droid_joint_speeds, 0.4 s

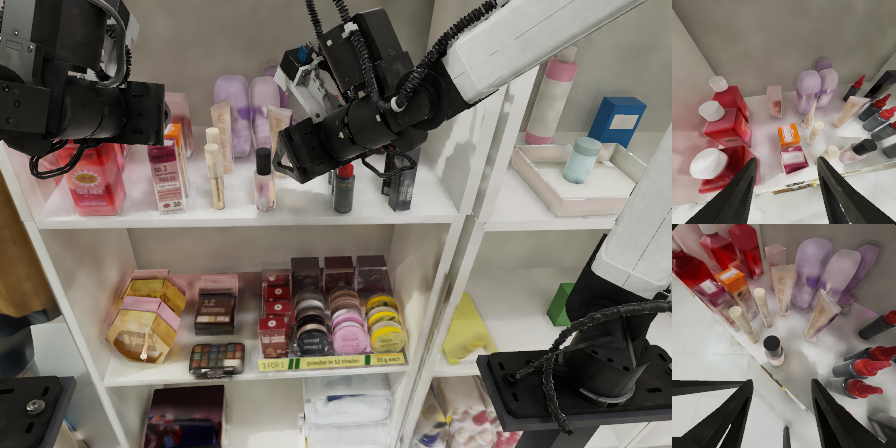R joints 45 89 43 8 4 3, 303 -22 105, 60 51 -61, 65 -76 0, 61. L joints -34 63 28 7 -22 -10, 314 174 160, 89 -15 -43, -17 -99 -1, 61. Camera -257 2 420, 79 -12 -61, -10 -99 5

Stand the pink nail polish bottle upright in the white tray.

[0.00, 0.00, 0.01, -0.01, 0.00, -0.01, 0.36, 0.05, -0.51, 0.02, -0.46, 0.13, 0.04, 0.35]
